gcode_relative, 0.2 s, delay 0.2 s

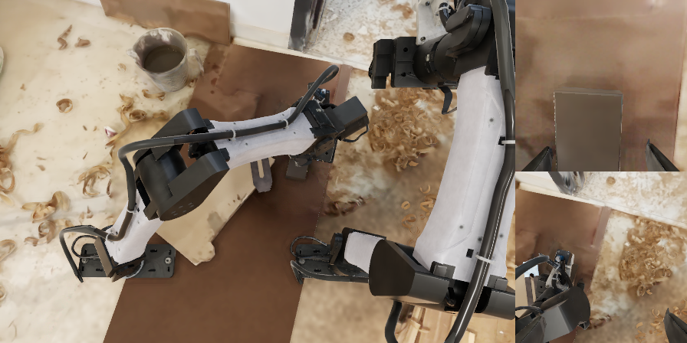R 269 -271 320, 48 1 -88, 2 -100 0, 92. L 265 -163 29, 33 -8 -94, -23 -97 0, 71. Camera -48 -40 780, 31 -1 -95, 0 -100 1

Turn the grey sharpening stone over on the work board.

T2 G91 G1 X-0.1 Y-0.5 Z-0.2 A0.0 B0.0 C0.0 S69.8
